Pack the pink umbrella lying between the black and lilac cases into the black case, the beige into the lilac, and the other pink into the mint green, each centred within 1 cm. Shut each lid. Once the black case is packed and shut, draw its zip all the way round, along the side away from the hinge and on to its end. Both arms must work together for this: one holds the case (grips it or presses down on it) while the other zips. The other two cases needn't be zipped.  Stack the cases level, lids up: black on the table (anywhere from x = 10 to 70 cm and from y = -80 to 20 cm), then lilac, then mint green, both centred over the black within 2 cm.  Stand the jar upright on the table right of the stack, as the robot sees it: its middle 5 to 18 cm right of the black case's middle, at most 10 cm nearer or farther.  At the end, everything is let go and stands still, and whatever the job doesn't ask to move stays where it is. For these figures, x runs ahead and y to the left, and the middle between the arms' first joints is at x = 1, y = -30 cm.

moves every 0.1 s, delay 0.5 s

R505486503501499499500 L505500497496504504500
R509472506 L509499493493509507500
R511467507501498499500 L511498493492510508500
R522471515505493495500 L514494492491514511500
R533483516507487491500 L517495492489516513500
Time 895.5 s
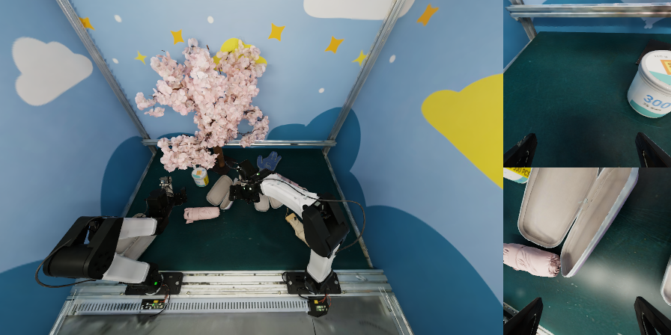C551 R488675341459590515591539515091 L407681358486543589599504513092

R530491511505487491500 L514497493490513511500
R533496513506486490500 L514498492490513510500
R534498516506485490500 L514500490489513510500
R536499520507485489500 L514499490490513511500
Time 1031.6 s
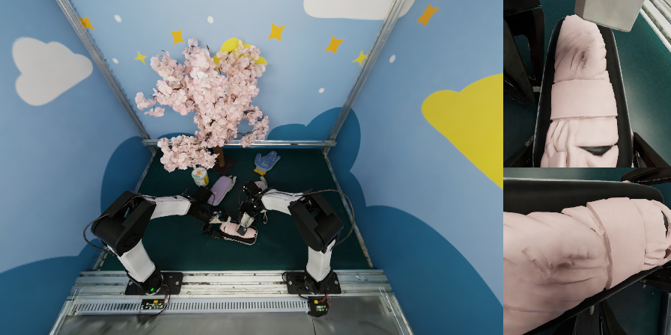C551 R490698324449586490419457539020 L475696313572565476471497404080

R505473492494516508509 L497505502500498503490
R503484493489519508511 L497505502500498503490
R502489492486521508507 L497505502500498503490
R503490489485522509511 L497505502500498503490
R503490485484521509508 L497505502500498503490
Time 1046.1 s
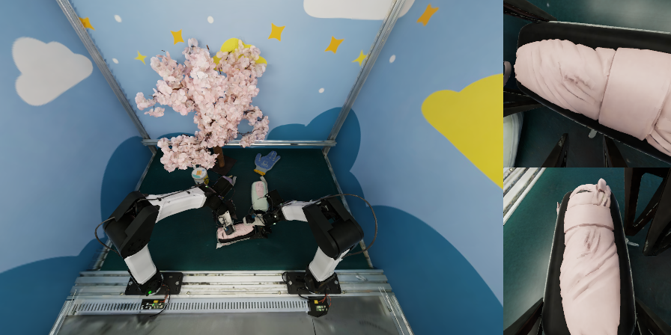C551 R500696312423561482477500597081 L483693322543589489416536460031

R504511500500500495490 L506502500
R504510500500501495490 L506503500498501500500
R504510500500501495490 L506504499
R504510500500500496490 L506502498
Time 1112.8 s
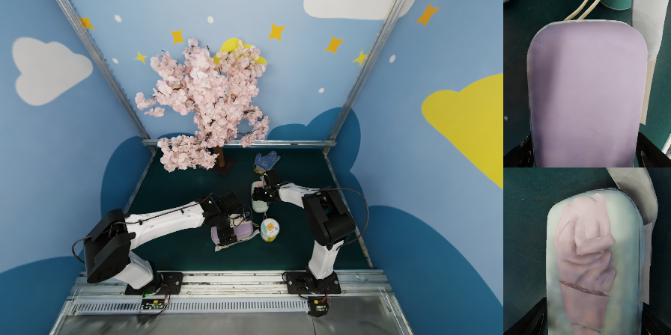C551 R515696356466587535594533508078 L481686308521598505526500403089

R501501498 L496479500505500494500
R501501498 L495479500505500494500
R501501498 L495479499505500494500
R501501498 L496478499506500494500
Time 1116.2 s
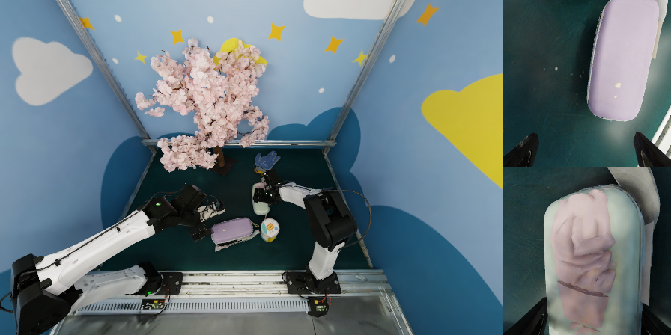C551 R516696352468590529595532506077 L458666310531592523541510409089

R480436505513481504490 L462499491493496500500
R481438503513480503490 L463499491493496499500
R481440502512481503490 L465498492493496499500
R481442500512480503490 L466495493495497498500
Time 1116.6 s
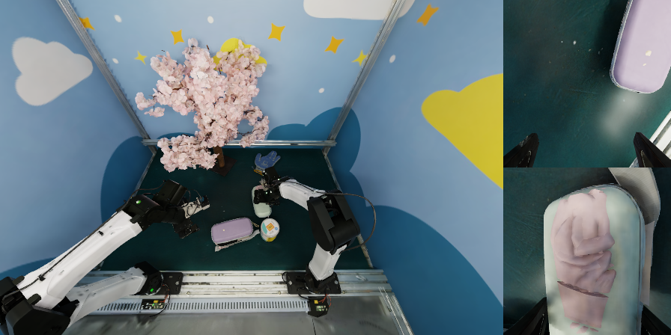C551 R516691347470593519595528512077 L443665312526593525551508414089

R481444499512480504490 L466493495496498497500
R482446498512480504490 L468490498498498496500
R483450497511480505490 L468490499498498495500
R483452497511480506490 L469491500497499495500
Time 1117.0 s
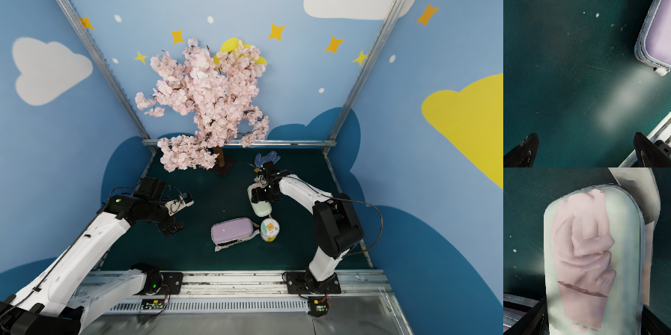C551 R513681343468594513592528528077 L428664313522594524561506421089

R483455498511481507490 L470492500497498494500
R481457495511478507490 L484494499498501495500
R479458493512475508490 L498495498499504495500
R477462490511472509490 L508496498499505496500
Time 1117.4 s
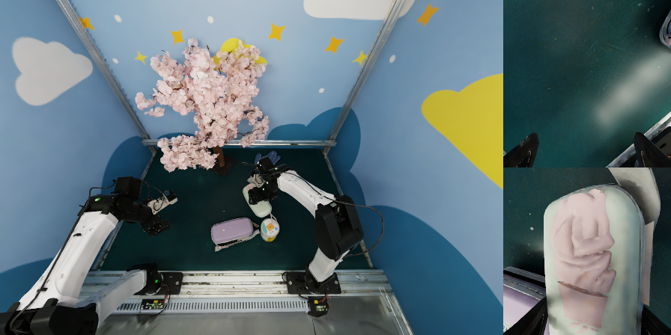C551 R509674339468594506586526544077 L414663313520595525569505428089

R477465489510471509490 L509496499499504496500
R477468488510471509490 L508496499498503496500
R477472488509471509490 L507496499498502496500
R477477487508471509490 L506497499498502496500
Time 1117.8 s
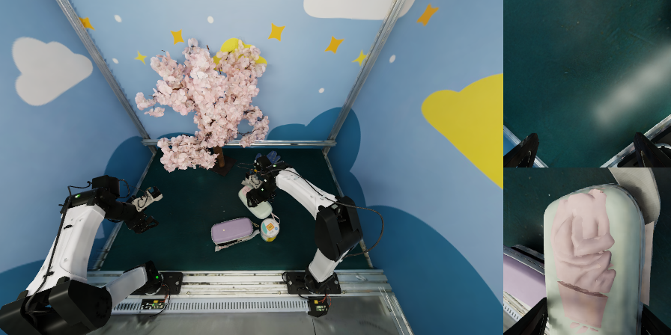C551 R507670334467594499576527559077 L402662314519595526574503432089

R478480488507471509490 L505499499499501497500
R477483487506471509490 L503500499
R476486485506471510490
R475488483505471511490
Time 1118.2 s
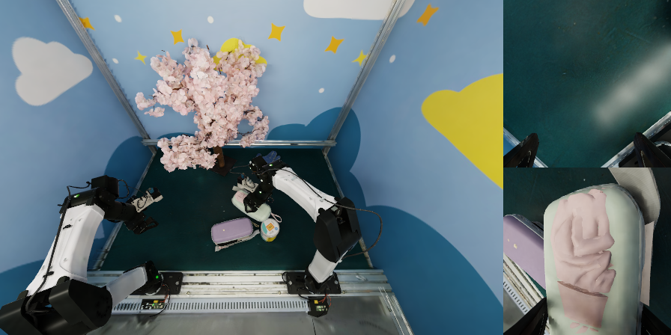C551 R503667327466594491557528578077 L403661313521594525572503430089

R475489482505472513490
R480488489504479512490
R481489491504481511490
R483492491503482510490
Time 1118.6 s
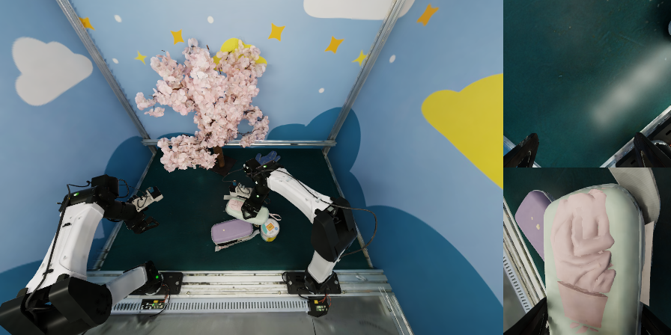C551 R499666321468593482533529590077 L404661313524594524571500430089

R482493489502483510490
R484491492502487509490
R486490494502489509490
R487491495501490508490
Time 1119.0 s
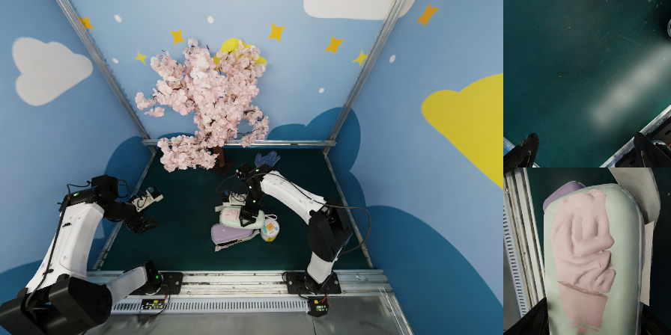C551 R495667314469591475508529595077 L404661313524594524571499430089

R487492494501490508490
R486492493501490508490
R486491493501490508490
R486491493500490508490
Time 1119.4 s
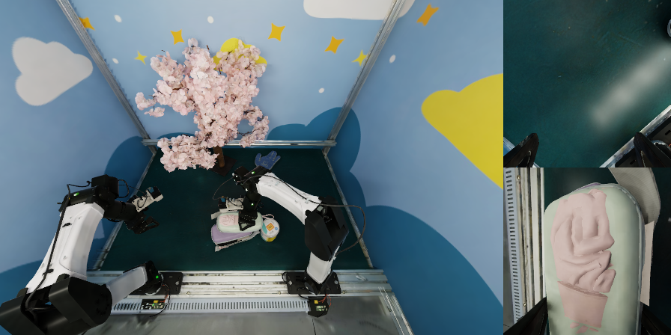C551 R493669311470591470493529595077 L404661313524594524571499430089

R488491495500492508490
R489489497501495507490
R490487500501497507490
R490487500501498507490
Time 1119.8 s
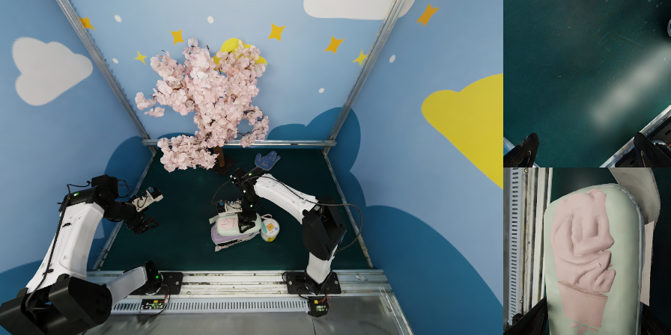C551 R492670309471590468485529594077 L404661313524594524571499430089

R491486500501499507490
R491486500501499507490
R491487501501499506490
R492488502502499505490
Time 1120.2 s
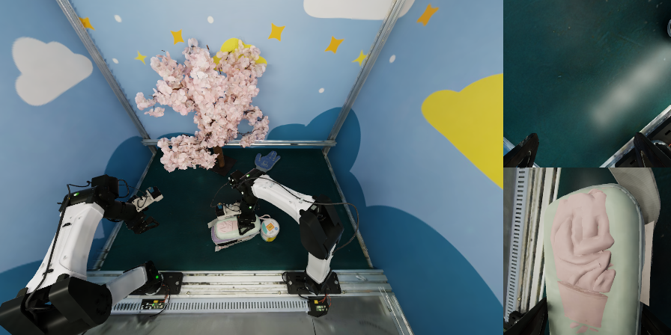C551 R491671307472590465479530593077 L404661313524594524571499430089

R494489503502500504490
R497493502502500503490
R499495501
R500496501
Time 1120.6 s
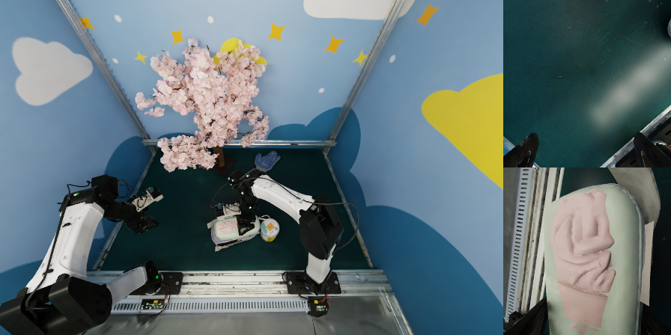C551 R490670307471589464477530593077 L404661313524594524571500430089

R500497501
R500498501
hold
hold
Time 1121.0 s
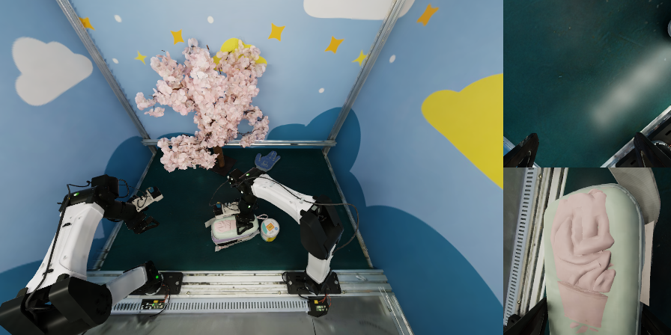C551 R488669307469588464476529593077 L404661313524594524571500430089

hold
hold
hold
hold
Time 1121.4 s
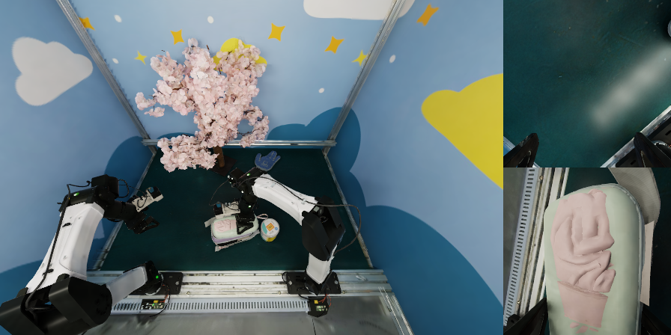C551 R488667307468588465475528593077 L404661313524594524571500430089

hold
R501506500498500498490
R501511500497500497490
R501516499496499496490
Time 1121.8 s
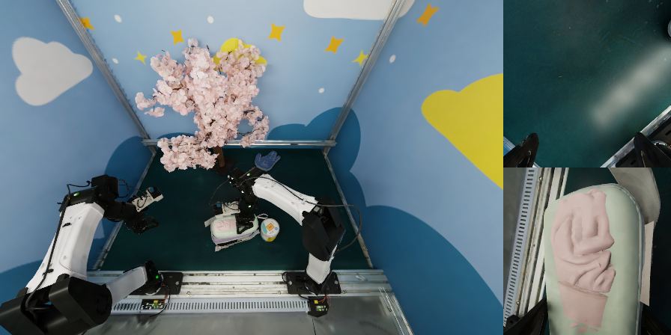C551 R488667307467588465475527593077 L404661313524594524571500430089

R501521499495499495490
R501523499494499494490
R502524499494499494490
R502522499494499494490
R502520499495499495490
R502517499496499495490
R502514499496499496490
R502512499497500497514
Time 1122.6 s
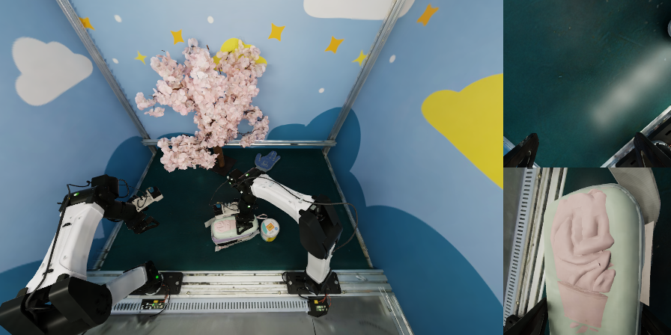C551 R488670307469588464475530592077 L404661313524594524571500430089

R502511499497500497514
R502511499497500496510
R503512499497500496500
R503512500498500496500
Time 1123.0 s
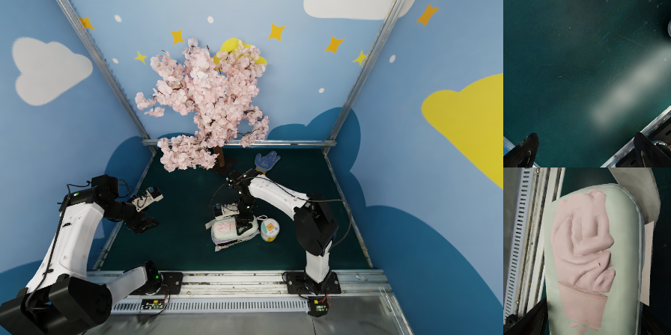C551 R488673307471588462475532591077 L404661313524594524571500430089

R503510500498500496500
R503506499499500497500
R503503500
R504497502502500499500
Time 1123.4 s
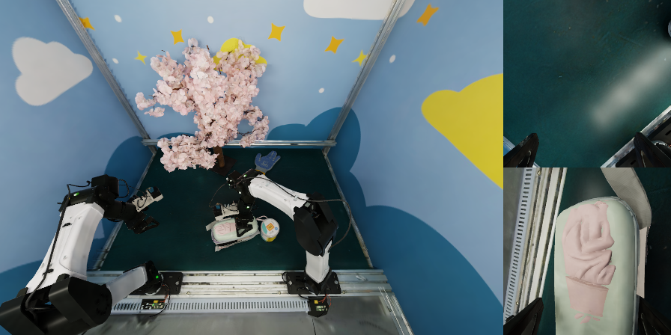C551 R488673307470587461475533591090 L404661313524594524571500430089

R505493504503500501500
R506489505504500502500
R506485506505500503500
R507481508506501504500
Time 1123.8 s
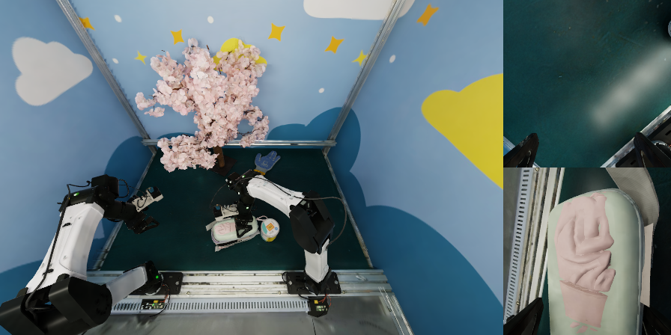C551 R488675307472587459476535590090 L404661313524594524571500430089

R507477508507501505500
R507474508508501506500
R508473509509501506500
R510467512511501508500
R512462515513501509500
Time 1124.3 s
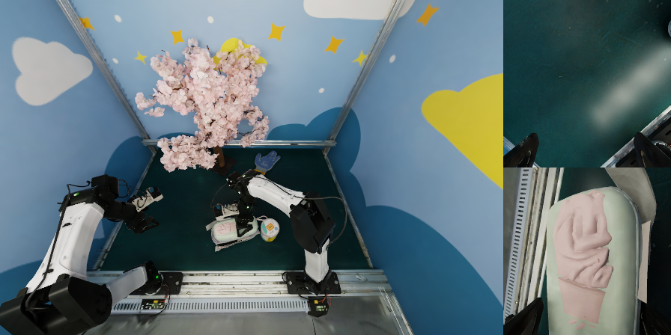C551 R488675308471587460475534591090 L404661313524594524571500430089

R509469512511501507500
R506478507508500505500
R502487504505499502500
R502491503504500501500
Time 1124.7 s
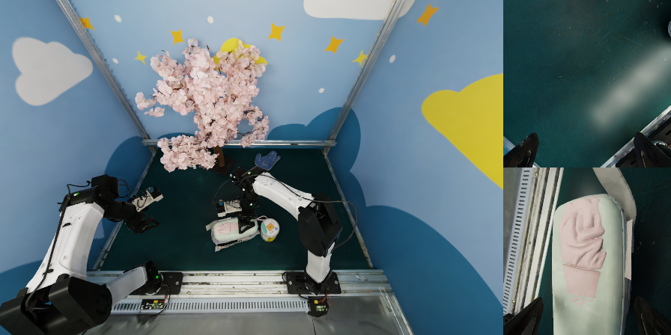C551 R490669310466587465475528593090 L404661313524594524571500430089

R501491503504500501500
R501492503504500501500
R501492503504500502500
R501492503503500502500
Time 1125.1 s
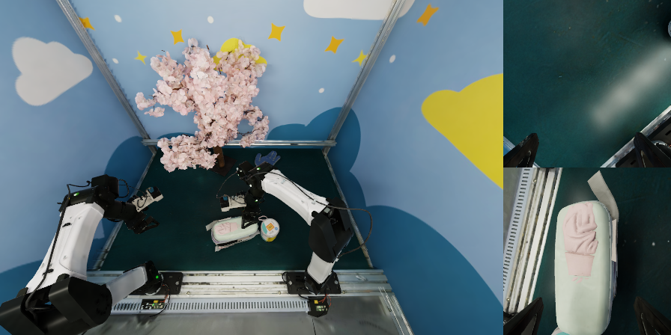C551 R492663313461587471475520595090 L404661313524594524571500430089

R500494502
R500498502
hold
hold
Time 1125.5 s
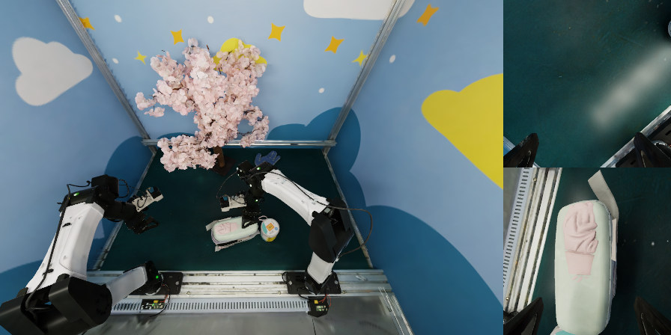C551 R492662313461588472474519595090 L404661313524594524571500430089

hold
hold
hold
hold
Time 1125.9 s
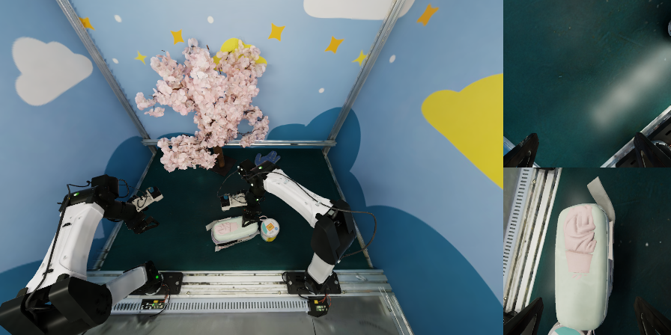C551 R492660314460588474474516595090 L404661313524594524571500430089

hold
hold
hold
hold
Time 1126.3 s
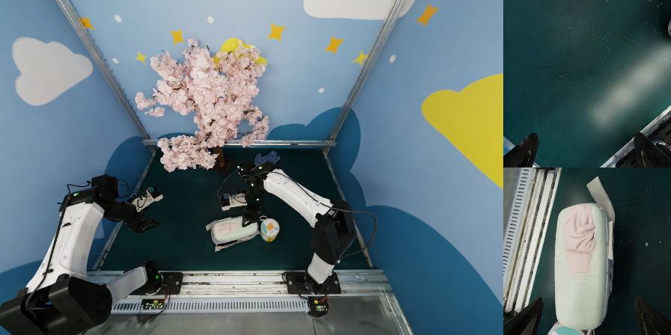C551 R492660314460588474474516595090 L404661313524594524571500430089

hold
hold
hold
hold
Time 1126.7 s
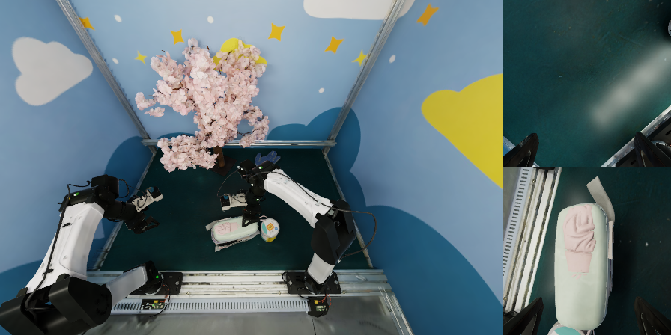C551 R492660314460588474474516595090 L404661313524594524571500430089

done
